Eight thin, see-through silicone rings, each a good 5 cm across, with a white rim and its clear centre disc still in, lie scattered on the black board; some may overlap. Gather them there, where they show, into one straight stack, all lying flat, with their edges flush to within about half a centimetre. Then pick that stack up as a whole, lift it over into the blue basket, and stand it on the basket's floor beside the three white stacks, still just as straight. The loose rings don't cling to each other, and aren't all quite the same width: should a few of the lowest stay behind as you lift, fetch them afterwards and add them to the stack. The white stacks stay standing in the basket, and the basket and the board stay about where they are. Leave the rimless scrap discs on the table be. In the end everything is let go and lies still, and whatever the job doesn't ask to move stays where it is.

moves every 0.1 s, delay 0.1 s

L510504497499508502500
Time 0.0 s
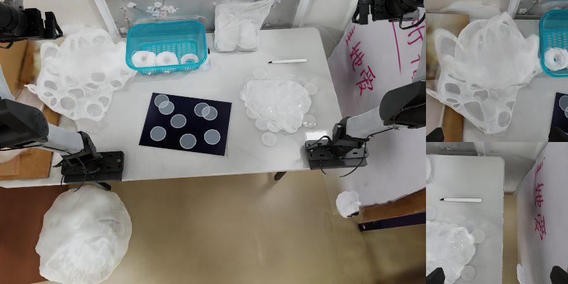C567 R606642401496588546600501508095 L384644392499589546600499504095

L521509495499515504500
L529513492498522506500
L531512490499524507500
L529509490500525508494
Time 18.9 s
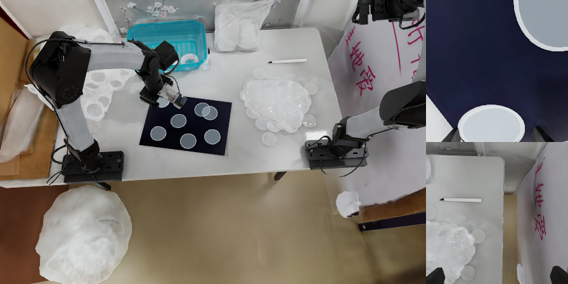C567 R606642401496588546600501508095 L449719383499600501450500414065

L500507498498500500500
L500500500500500500500
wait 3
L501500501500500500493
L502501501500500499493
L502501501500500499481
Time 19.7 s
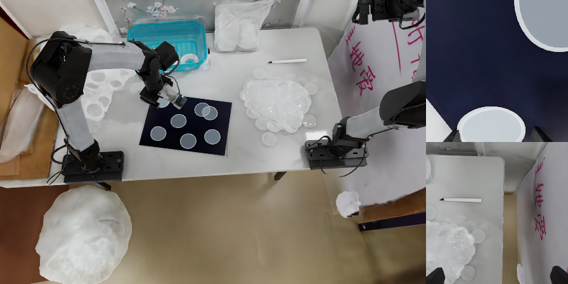C567 R606642401496588546600501508095 L449719383499600501450500414061

L502501501500500499485
L502500501500500499492
L502501501500500499495
L502501501500500499495
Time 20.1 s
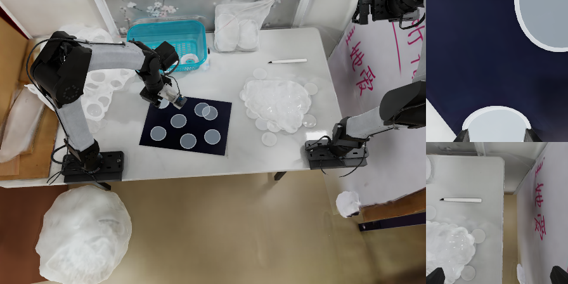C567 R606642401496588546600501508095 L449719383499600501450500414049

L502501501500500499495
L504486504504500496505
L506472507507500493500
L505470492507493493500
L502472476505486494500
L499484470501485496500
L497493463498481498500
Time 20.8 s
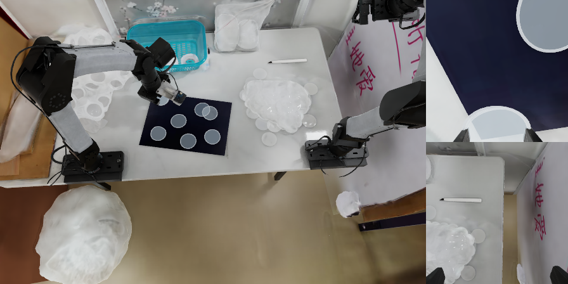C567 R606642401496588546600501508095 L451711380505600507455509411049

L495496460497477498500
L495495466498479498500
L497497464498478497500
L498500465498477497500
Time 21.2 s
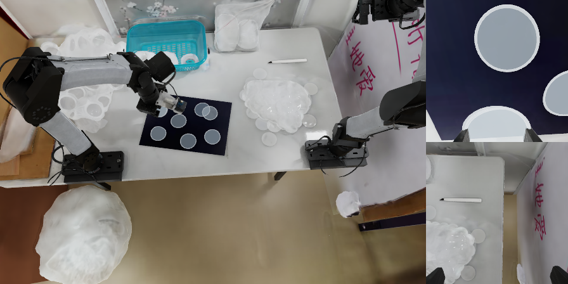C567 R606642401496588546600501508095 L450711369505600506470507405049

L497503467498478498500
L499503471499480497500
L501503477500481496500
L501503480500483496500
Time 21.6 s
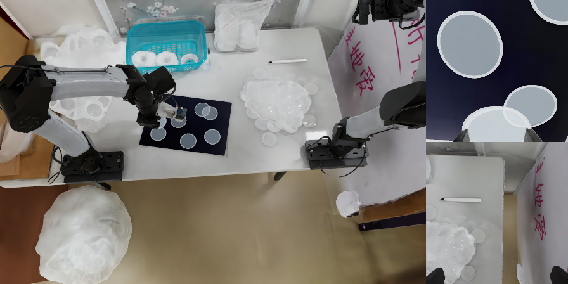C567 R606642401496588546600501508095 L449713358504600504487504401049

L502502484500486496500
L503501487500488496500
L503500490501490496500
L503499493501492497500
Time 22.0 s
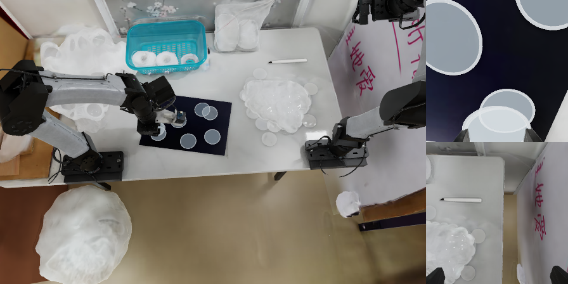C567 R606642401496588546600501508095 L448714353504600503499503400049

L501501495501495498500
L500503497500496500500
L498506497500498501500
L498507498499499502500
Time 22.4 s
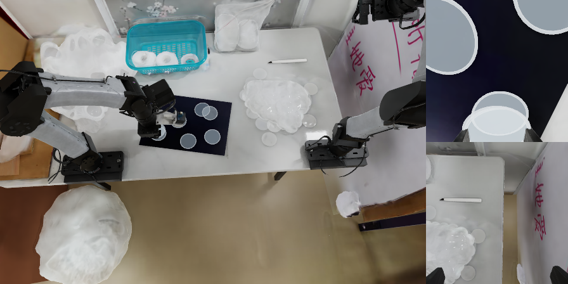C567 R606642401496588546600501508095 L448715351504600503504503400049

L498506498
L499504498
L501502498
L501501498
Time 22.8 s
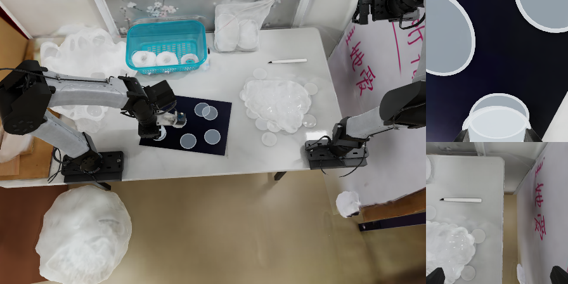C567 R606642401496588546600501508095 L448716351502600502504502400049

hold
hold
hold
hold
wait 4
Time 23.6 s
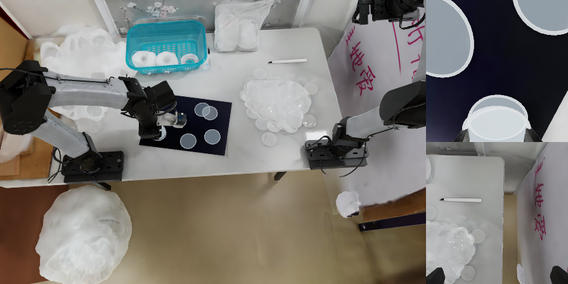C567 R606642401496588546600501508095 L448716351503600502504502400049

hold
hold
L500501501500500500516
L501503500500500500516
L501504500500500500511
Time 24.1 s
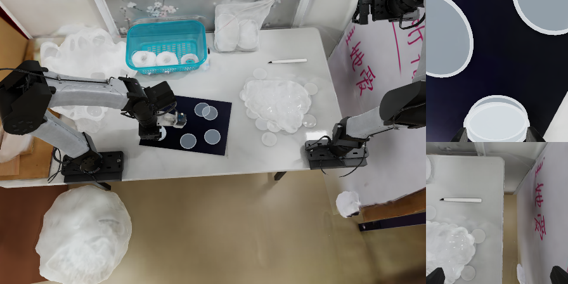C567 R606642401496588546600501508095 L448716351503600502505502400059

L501505500
L501505500
L501505500499500501500
L501505500
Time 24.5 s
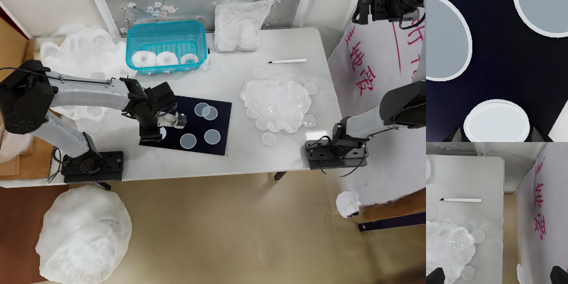C567 R606642401496588546600501508095 L448718351503600502505502400064

L501505500
L501504500499500501500
L500504499
L500500500500500500500
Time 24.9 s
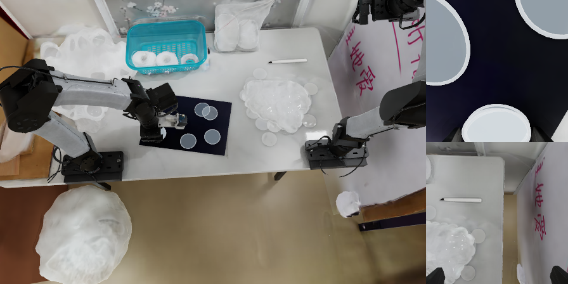C567 R606642401496588546600501508095 L448719351502600502505502400064

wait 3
L500502500
L500503500
L500503500500500500479
L499503499500500501479
L498503500500500501489
L498503502
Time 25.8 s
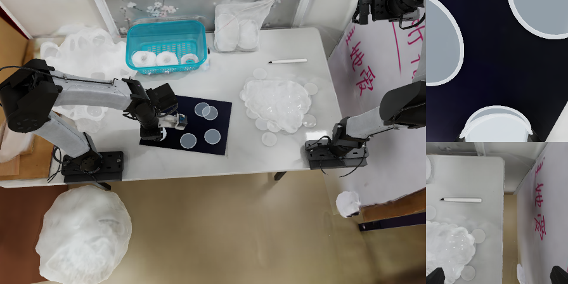C567 R606642401496588546600501508095 L448719350502600501505501400049

L498503502
L498503502
L503490504503500496506
L509478506506500491500
L522477500505496492500
L535480495503491495500
